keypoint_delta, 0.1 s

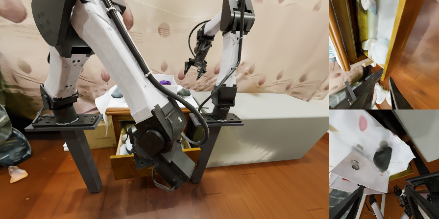R 177 158 731, -32 93 -20, 75 12 -65, 86. L -56 326 288, -19 78 60, 28 63 -72, 28. Camera 548, 3 49 87, 100 -7 0

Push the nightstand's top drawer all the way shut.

R507485501502502515510507511 L512579490506482528521489512
